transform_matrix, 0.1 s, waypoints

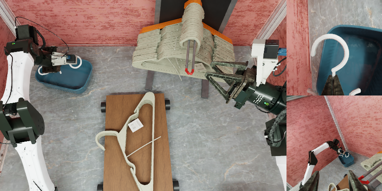R 294 -162 475, 51 86 3, 80 -45 -40, 50. L 559 333 129, 41 -36 -84, -90 0 -44, 5. Camera 10 7 913, 45 -1 -89, -1 -100 1
right matrix: 0.328 0.797 0.507 0.294 -0.228 -0.454 0.861 -0.162 0.917 -0.398 0.033 0.475; gripper: 0.050
left matrix: -0.162 -0.899 0.408 0.559 -0.932 0.003 -0.363 0.333 0.326 -0.439 -0.838 0.129; gripper: 0.005

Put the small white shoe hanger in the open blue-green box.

right matrix: 0.361 0.781 0.509 0.297 -0.229 -0.455 0.860 -0.162 0.904 -0.428 0.015 0.466; gripper: 0.049
left matrix: -0.169 -0.910 0.380 0.560 -0.969 0.082 -0.233 0.334 0.181 -0.407 -0.895 0.098; gripper: 0.000
